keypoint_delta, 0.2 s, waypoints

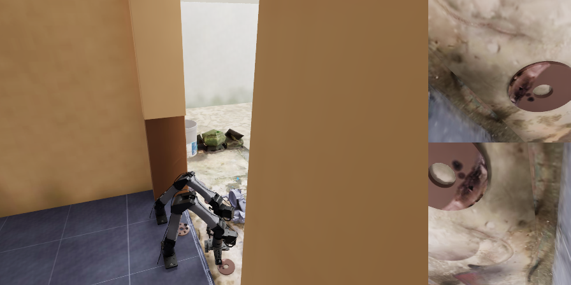R 10 1208 1091, -7 95 32, -99 -3 -13, 92. L 21 1211 1195, -3 95 -31, 99 -1 -12, 91. Camera 1357, 0 42 91, 100 0 0

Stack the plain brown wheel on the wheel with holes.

R527499475508499495506503504 L533497485495502495489499512
